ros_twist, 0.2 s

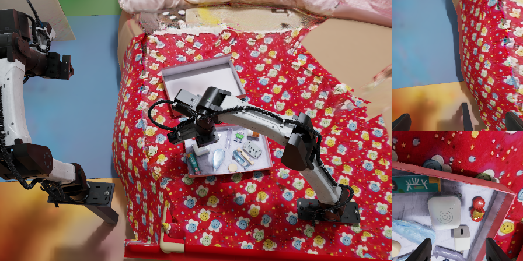R 189 22 97, 7 9 -99, 91 40 10, 54. L 279 459 295, 45 0 -89, 0 -100 0, 94. Camera -249 13 1023, 45 3 -89, 7 -100 1

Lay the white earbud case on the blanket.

right_twist: {linear: {x: 0.005, y: 0.001, z: 0.000}, angular: {x: 0.02, y: 0.00, z: -0.03}}
right_gripper: {position: 0.054}
left_twist: {linear: {x: 0.000, y: 0.000, z: 0.000}, angular: {x: 0.00, y: 0.00, z: 0.00}}
left_gripper: {position: 0.094}
